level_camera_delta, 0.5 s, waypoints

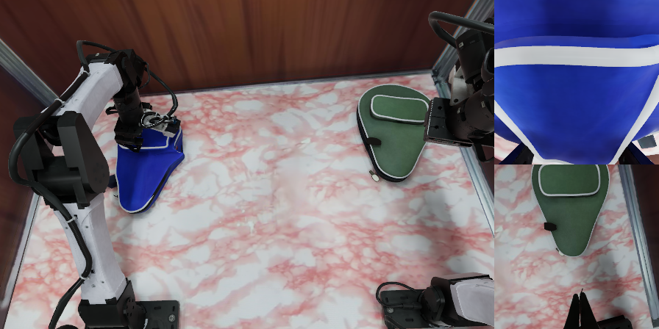R 303 499 291, 9 94 32, 97 -1 -24, 0. L -353 678 428, -21 98 -7, -5 -8 -100, 73. Camera 729, -8 89 44, 100 9 0

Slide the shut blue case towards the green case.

R500500500 L704508429492567499493
